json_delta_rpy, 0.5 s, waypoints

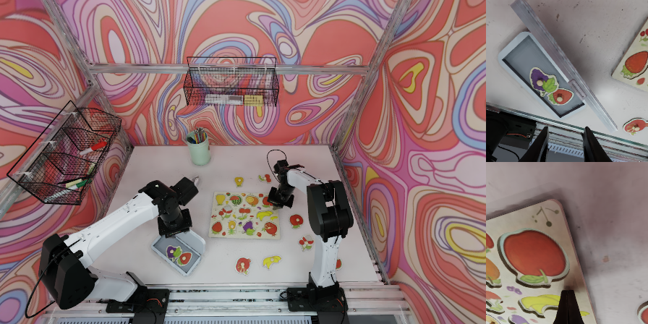R 349 -197 23, -4 19 -98, -34 -93 -17, 0. L 186 170 144, 0 2 -100, 32 -95 -2, 35. Camera -127 -48 895, 65 -1 -76, -1 -100 0

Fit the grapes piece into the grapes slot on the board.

{"right": {"rotation": {"roll": -0.1, "pitch": 0.0, "yaw": 0.0}}, "left": {"position": {"x": -18.7, "y": 50.5, "z": -86.6}, "rotation": {"roll": -2.9, "pitch": 0.1, "yaw": 45.9}, "grip": 0.38}}
